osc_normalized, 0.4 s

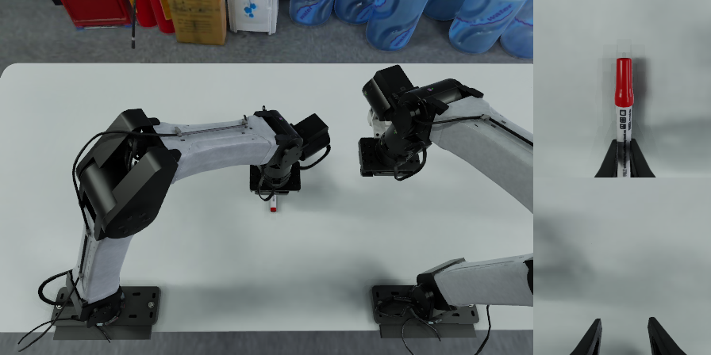R 245 -221 111, 13 0 -99, 0 -100 0, 44. L 247 -17 21, 12 2 -99, 0 -100 -2, 12. Camera -80 5 715, 46 -1 -89, -1 -100 1

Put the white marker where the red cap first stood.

[0.000, 0.000, 0.000, 0.000, 0.000, 0.000, 0.06, 0.001, 0.002, 0.076, 0.000, 0.000, 0.000, 0.04]
